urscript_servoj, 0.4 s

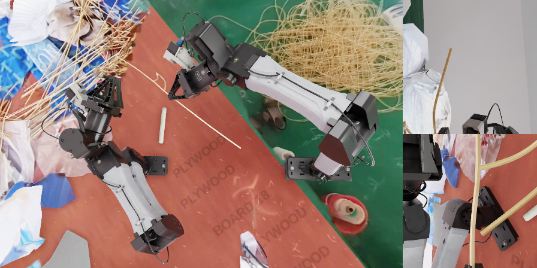R joints 53 107 93 -33 -48 39, 190 144 243, -32 82 -48, 38 -35 -85, 4. L joints 38 16 12 14 59 -100, 224 303 271, 93 -36 10, -9 4 100, 32. Camera -5 -6 844, 15 11 -98, 2 -99 -11
servoj([0.9209, 1.8623, 1.6271, -0.5712, -0.8464, 0.6730]) # right
rq_move(245) # right
servoj([0.6641, 0.2710, 0.2112, 0.2510, 1.0297, -1.7400]) # left
rq_move(167) # left

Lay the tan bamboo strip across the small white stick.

servoj([1.0358, 1.9230, 1.6472, -0.6514, -0.5716, 0.3285]) # right
rq_move(255) # right
servoj([0.6666, 0.2648, 0.2089, 0.2259, 1.0907, -1.7538]) # left
